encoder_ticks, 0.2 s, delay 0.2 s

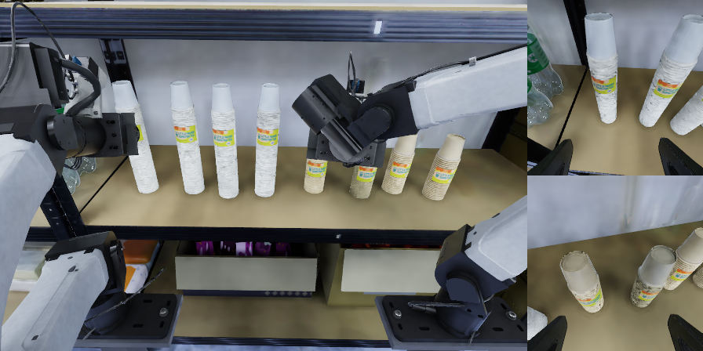R joints 53 69 42 -27 56 48, 273 -139 172, 86 -24 -45, -26 -97 1, 92. L joints 18 18 32 -37 13 5, 213 300 221, 92 7 -39, 8 -100 0, 78. Camera -252 26 430, 84 0 -53, 1 -100 1
2652,2831,2525,1738,2686,2596,92,2252,2253,2408,1629,2191,2105,78

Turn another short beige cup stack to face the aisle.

2631,2778,2507,1735,2658,2564,92,2252,2253,2408,1629,2191,2105,78
